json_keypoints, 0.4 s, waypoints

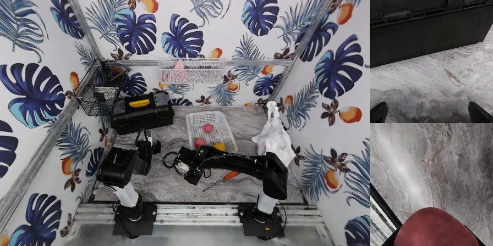R 152 24 96, 4 13 -99, 89 -45 -2, 61. L 386 288 58, 91 10 -40, 6 -99 -11, 94. Camera -142 59 878, 64 1 -77, 1 -100 0
{"right": {"points": [147.3, 8.1, 214.9, 116.2, 42.2, 97.0, 188.2, 5.5, 95.1]}, "left": {"points": [276.9, 276.1, 106.3, 389.6, 231.6, 51.9, 382.7, 344.6, 64.5]}}

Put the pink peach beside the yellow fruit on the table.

{"right": {"points": [148.6, 13.8, 162.1, 124.7, 52.2, 44.4, 192.8, 16.1, 44.1]}}
